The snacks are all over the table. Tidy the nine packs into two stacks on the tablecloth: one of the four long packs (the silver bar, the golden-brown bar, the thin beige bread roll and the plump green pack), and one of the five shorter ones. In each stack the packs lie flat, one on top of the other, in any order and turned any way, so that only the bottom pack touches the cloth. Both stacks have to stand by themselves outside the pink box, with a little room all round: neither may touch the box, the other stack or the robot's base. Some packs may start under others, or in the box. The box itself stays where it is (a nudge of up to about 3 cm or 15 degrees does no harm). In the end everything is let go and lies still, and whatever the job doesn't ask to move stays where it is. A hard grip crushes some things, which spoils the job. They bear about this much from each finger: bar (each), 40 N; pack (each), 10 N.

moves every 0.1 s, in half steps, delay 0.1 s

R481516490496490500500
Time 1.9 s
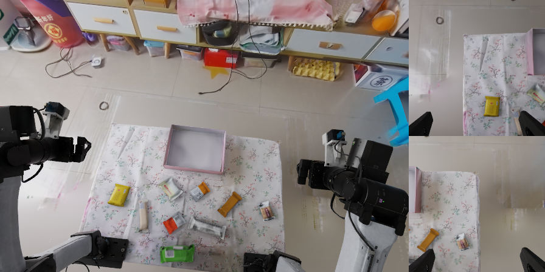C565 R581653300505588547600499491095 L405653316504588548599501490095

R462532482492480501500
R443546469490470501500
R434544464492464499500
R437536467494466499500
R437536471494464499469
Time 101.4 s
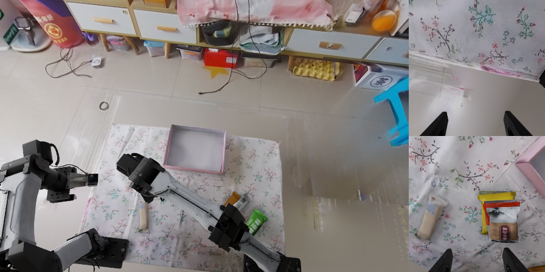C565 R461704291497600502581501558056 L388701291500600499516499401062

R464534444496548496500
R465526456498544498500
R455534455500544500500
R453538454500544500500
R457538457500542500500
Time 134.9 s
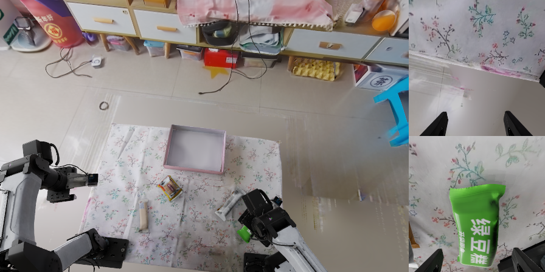C565 R548718263500600500574500433076 L388701291500600499516499401062

R498516504
R498516504
R498516502
R498518502
R498520502
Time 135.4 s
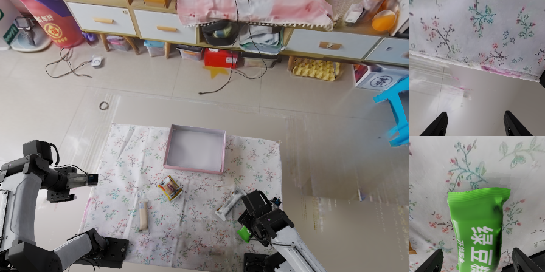C565 R548721263499600501574501433076 L388701291500600499516499401062

R498518502
R498518502
R498518504
R498518502
R500520502
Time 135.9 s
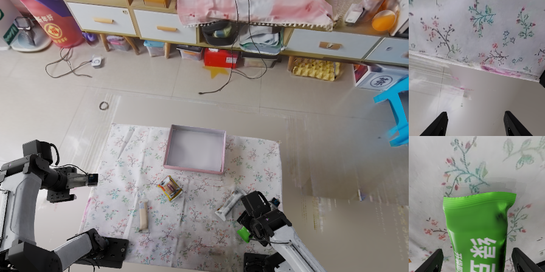C565 R548724263499600501574501433076 L388701291500600499516499401062

R498518502
R498518502
R498516502
R498516502
R498514502
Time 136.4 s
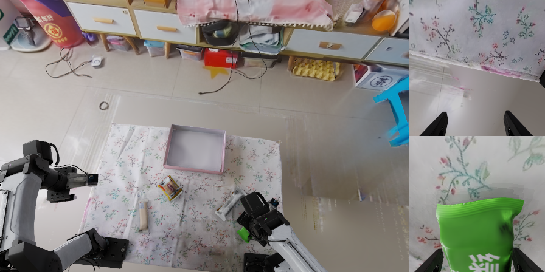C565 R548728263499600501574501433076 L388701291500600499516499401062

R500512502
R500508502
R500504500
hold
R500500500500500500500
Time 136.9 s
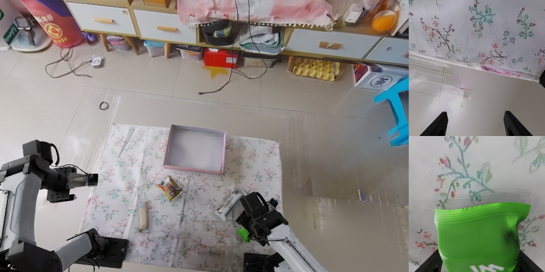C565 R548729263499600501574501433076 L388701291500600499516499401062

hold
R500498500
hold
R500498500500500500476
R500498500500500500476
R500498500500500500488
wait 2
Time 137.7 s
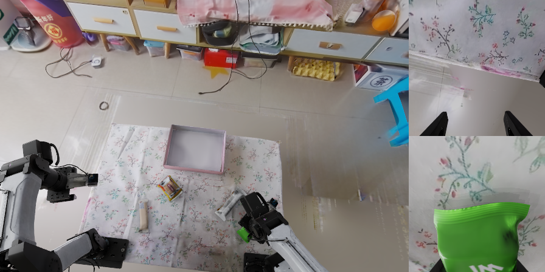C565 R548729263499600501574502433055 L388701291500600499516499401062

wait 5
R500484500500492500500
R500470500500486500500
R498466502500472500500
R497466506500460500500
R498474502498450500500
R498476500498446500500
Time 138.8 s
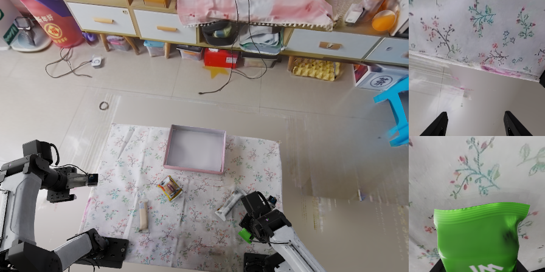C565 R548724263499600501582502443055 L388701291500600499516499401062

R496476504500444500500
R495476506500442500500
R493476509502440500500
R493476509502440500500
R491476511502440500500
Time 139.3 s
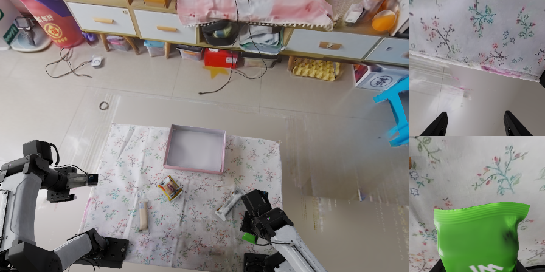C565 R547721263499600500596501474055 L388701291500600499516499401062

R491476511500440500500
R488478513500440500500
R488480513500440500500
R487484513500440500500
R485484512500440500500
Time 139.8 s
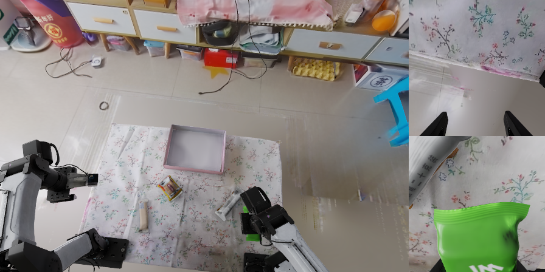C565 R546717265499600500600501508055 L388701291500600499516499401062

R482486514500440500500
R482486516500440500500
R482488518500440500500
R482490518500440500500
R482492518500440500500
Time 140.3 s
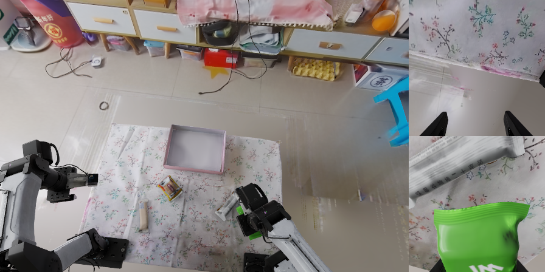C565 R544715267500600499592501539055 L388701291500600499516499401062

R482492520502440500500
R480494520502440500500
R479494522502440500500
R479496522502440500500
R479496524502440500500
